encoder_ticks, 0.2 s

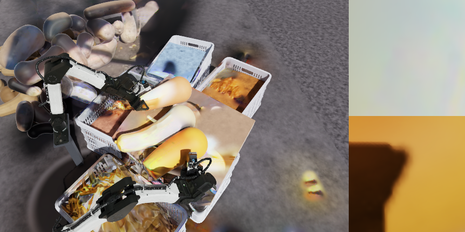R joints 3 144 110 -8 -63 -40, 572 -132 75, 29 91 -30, 95 -30 1, 42. L joints 1 104 58 -3 1 -12, 455 310 52, 65 -2 -76, 15 -98 15, 91. Camera 328 -664 1098, 19 61 -77, 95 -30 0
2078,3690,3296,1958,1327,1591,42,2055,3228,2708,2009,2062,1915,91

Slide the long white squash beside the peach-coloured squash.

2078,3690,3296,1958,1327,1591,42,2007,3144,2659,1954,1983,1902,50
